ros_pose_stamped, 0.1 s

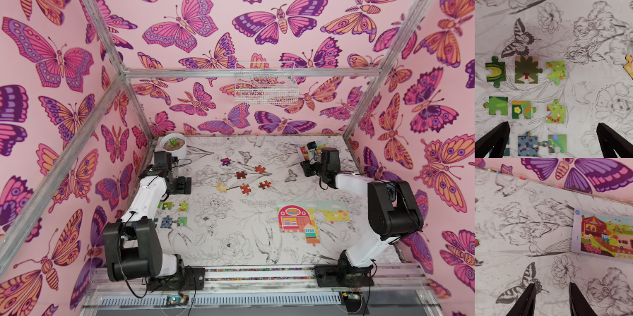R 459 -249 105, 77 18 -61, 27 -96 6, 36. L 320 333 125, 40 0 -91, 0 -100 0, 92. Camera -137 90 879, 63 -1 -77, -2 -100 0
right_pose: {position: {x: 0.4593, y: -0.2487, z: 0.1048}, orientation: {x: -0.889, y: -0.133, z: -0.437, w: 0.034}}
right_gripper: {position: 0.0360}
left_pose: {position: {x: 0.3200, y: 0.3325, z: 0.1252}, orientation: {x: -0.978, y: 0.000, z: -0.207, w: 0.000}}
left_gripper: {position: 0.0919}

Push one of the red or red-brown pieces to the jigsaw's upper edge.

right_pose: {position: {x: 0.4576, y: -0.2108, z: 0.0931}, orientation: {x: -0.902, y: -0.207, z: -0.373, w: 0.062}}
right_gripper: {position: 0.0355}
left_pose: {position: {x: 0.3187, y: 0.3313, z: 0.1405}, orientation: {x: -0.977, y: -0.001, z: -0.214, w: -0.002}}
left_gripper: {position: 0.0924}
